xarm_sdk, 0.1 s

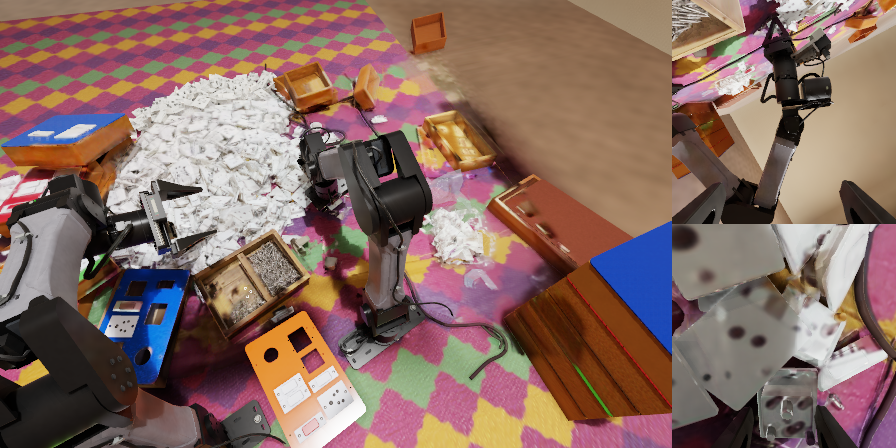R 368 -295 26, 31 -27 -91, 3 -95 30, 46. L 317 17 245, -1 -96 -29, 87 -15 47, 82. Camera -108 3 707, 47 -32 -82, -55 -83 0
right.set_servo_cartesian([368.3, -294.8, 26.5, 161.9, -16.9, 7.5])
right.set_gripper_position(424)
left.set_servo_cartesian([317.5, 16.8, 244.9, 122.1, 56.4, 27.1])
left.set_gripper_position(758)

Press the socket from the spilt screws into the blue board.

right.set_servo_cartesian([368.9, -295.2, 24.9, 162.5, -16.9, 7.5])
right.set_gripper_position(432)
left.set_gripper_position(755)
